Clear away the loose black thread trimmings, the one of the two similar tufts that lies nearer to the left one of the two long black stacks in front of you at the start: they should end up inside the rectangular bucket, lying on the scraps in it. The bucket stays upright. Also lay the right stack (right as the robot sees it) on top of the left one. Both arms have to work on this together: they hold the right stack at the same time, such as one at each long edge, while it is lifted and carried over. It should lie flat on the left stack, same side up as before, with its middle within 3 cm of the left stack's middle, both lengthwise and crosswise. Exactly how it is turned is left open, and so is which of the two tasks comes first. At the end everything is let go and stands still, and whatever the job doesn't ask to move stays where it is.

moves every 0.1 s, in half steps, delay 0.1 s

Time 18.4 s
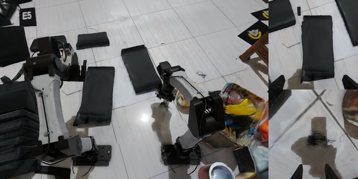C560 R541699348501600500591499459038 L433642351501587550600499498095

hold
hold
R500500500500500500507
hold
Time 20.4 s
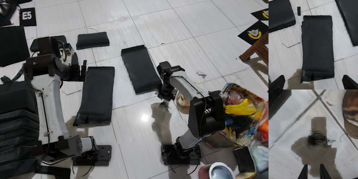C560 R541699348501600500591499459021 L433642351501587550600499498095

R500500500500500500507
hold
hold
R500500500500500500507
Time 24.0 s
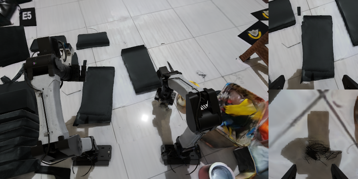C560 R541710349501600499592499461058 L433642351501587550600499498095

R498532504
R498524504
R498524502
R498524502
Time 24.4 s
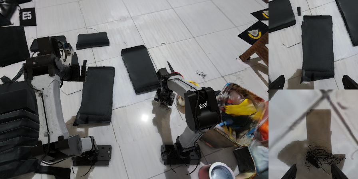C560 R541713350501600500592499461058 L433642351501587550600499498095

R500528498
R500524498
R500516498
R498512500
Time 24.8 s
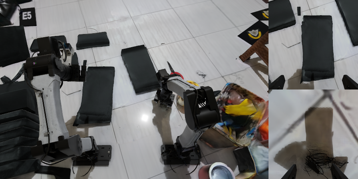C560 R541715350501600500592499461058 L433642351501587550600499498095

R500510500
R500510498
R500510498
R500510498
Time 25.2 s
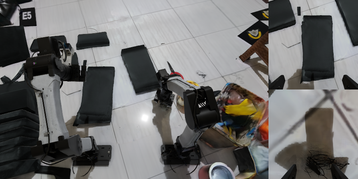C560 R541715350500600500592500461058 L433642351501587550600499498095

R500506498
hold
hold
hold
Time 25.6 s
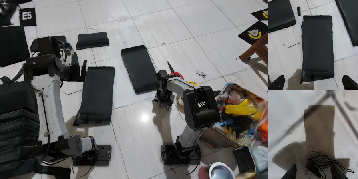C560 R541716350500600499592500462058 L433642351501587550600499498095

hold
hold
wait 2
R500504500500500500488
R500506500500500500488
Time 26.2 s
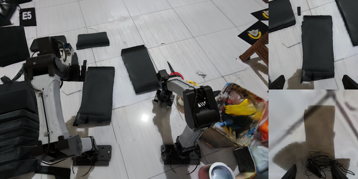C560 R541716350500600500592500462055 L433642351501587550600499498095

R500506500500500500460
R500504500500500500460
R500504500500500500468
R502508498498500498485
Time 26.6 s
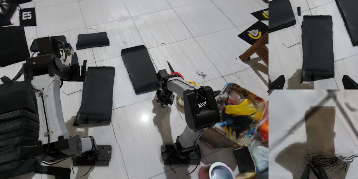C560 R540716350499600500592501462016 L433642351501587550600499498095

R502510498498500498486
R502510498498500498487
R502510498498500498487
R502510498
R502510498
R502510498
R502510498
R502510498
R502510498
R502510498
R502510498
R502506498
R502502498
R504498498
R502494498
R502492498
R502488498
R504484498
R504478498
R502480498
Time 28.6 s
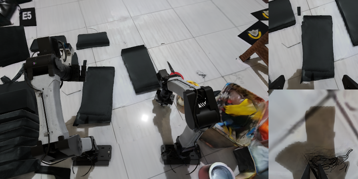C560 R540716350499600500593501462014 L433642351501587550600499498095

R502480502
R500482506
R500482510
R498482510
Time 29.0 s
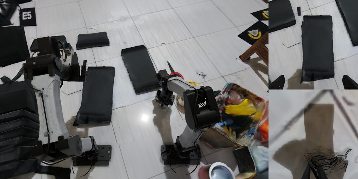C560 R541716348500600497593499462014 L433642351501587550600499498095

R498482510
R498484510
R500488506
R500490504
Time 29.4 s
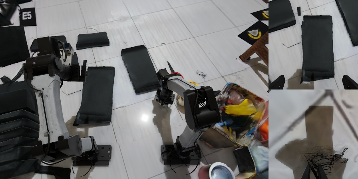C560 R541714349499600498593500462014 L433642351501587550600499498095

R502494502
R502496502
hold
hold
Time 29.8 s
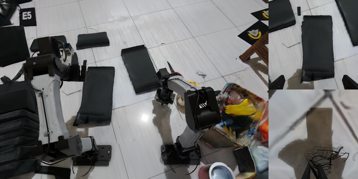C560 R541713349499600499593500462014 L433642351501587550600499498095

hold
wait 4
R500470502510502496490
R502440502520502491490
R506400504531506487490
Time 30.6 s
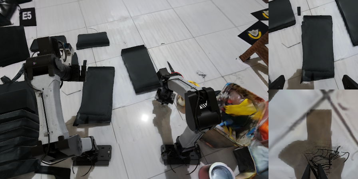C560 R541711350501600501592500462014 L433642351501587550600499498095

R506376504539508482490
R514366501539510480490
R522368495539512476490
R539376486533516476490
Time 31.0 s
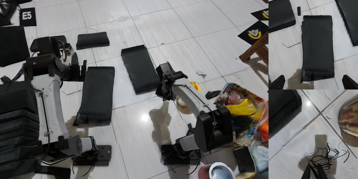C560 R541690351507597524592504462014 L433642351501587550600499498095

R553382480529516477490
R573388473525518477490
R583392466523518477490
R590396462521518479490
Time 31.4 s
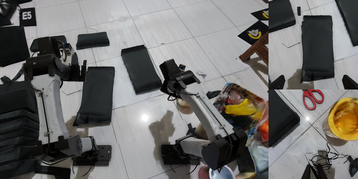C560 R548670348517590541590503457012 L433642351501587550600499498095

R594396462519518479491
R592396464519514479492
R590396464517512477493
R590412460513512481493
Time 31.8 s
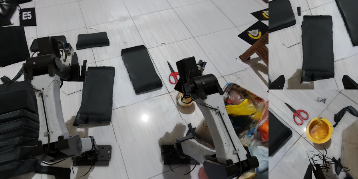C560 R562651342528582551585503448009 L433642351501587550600499498095

R590426454509514484493
R582460450500514490493
R568484451494512496493
R554502457490508502493
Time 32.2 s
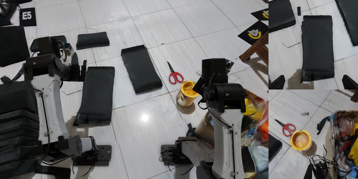C560 R577639334539575552579502438008 L433642351501587550600499498095

R542510464490504506493
R537514472492502510493
R535516474494500510493
R535516476494500510493
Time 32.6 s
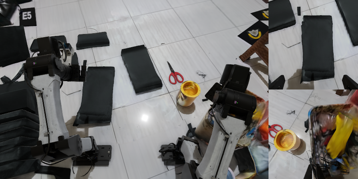C560 R589639322545579542569500428008 L433642351501587550600499498095

R533520480494498510493
R533524484493498512493
R535528486493498512493
R537532486493498514493
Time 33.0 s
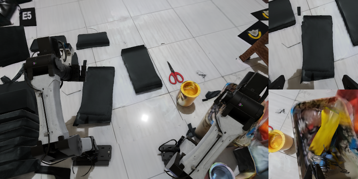C560 R594641315546581536563499422008 L433642351501587550600499498095

R539550486489498519493
R539568486487498525493
R528558499489492521493
R516568507489490525493
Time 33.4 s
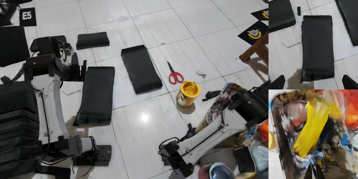C560 R601647308541587526556498417008 L433642351501587550600499498095

R509576514489490525493
R507572514491492522493
R509572514491494520493
R513566513493496518493
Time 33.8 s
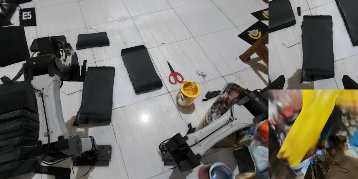C560 R601658307528594519559498419008 L433642351501587550600499498095

R513568511491498518493
R513554511493498514493
R513546511495498512493
R510540510496498510493
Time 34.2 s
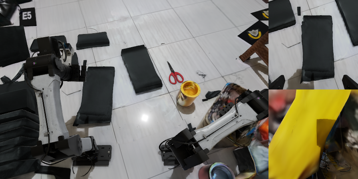C560 R602666307520597514560499420008 L433642351501587550600499498095

R510542508496498510493
R508540508496498510493
R508536510496498508493
R508534508496500508493
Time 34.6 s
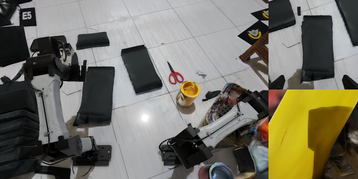C560 R602670307516598512560500420008 L433642351501587550600499498095

R506534508496500508493
R506536508496500510493
R506530508496500508493
R504524508498500506531
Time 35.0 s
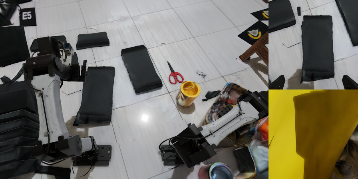C560 R602673307513599509560500420008 L433642351501587550600499498095

R504520506500500504531
R502518506500500504523
R502516506
R502516508
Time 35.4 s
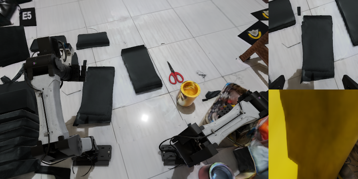C560 R603674307513599509560499420038 L433642351501587550600499498095

R502514506
R502510506
R500504504
hold
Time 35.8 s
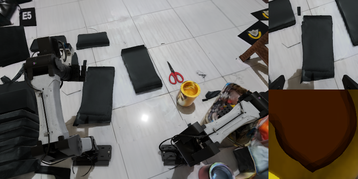C560 R603675307512599508560499420038 L433642351501587550600499498095

hold
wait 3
R498482502506500494500 L508510508500506500500
R498462502513500485500 L517518513500510500500
R500434502521500475500 L529532523502518500500
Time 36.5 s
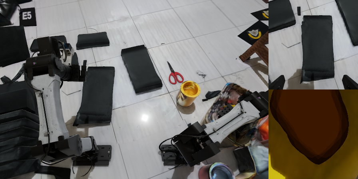C560 R604675308512599509560500420038 L433642351501587550600499498095

R502410504528500465500 L538536532504524500500
R504398510530500463500 L544536538506530498500
R505398512530498463500 L546532542508530498500
R498414536525494473500 L546534546508532498500
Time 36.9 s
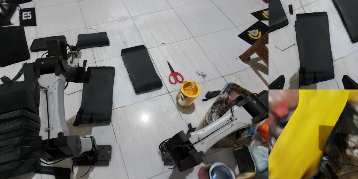C560 R603666308526595520560500420038 L437649354506588547599499490095

R493426556521494481500 L548540548508532498500
R490444579516492491511 L544538544506530498500
R492458582512498497511 L540532540508528498500
R498470578508502500506 L538524536508526498500
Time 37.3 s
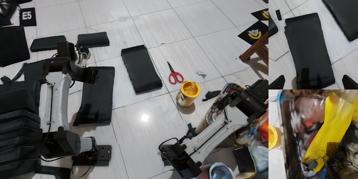C560 R599654318532589534567504426046 L444656360514587547597498475095

R500474580506504502507 L536524534508524498500
R500468580508504500507 L538528532506524498500
R498462584510504500500 L538530532504524498500
R498464584512504499507 L538532532504524498500
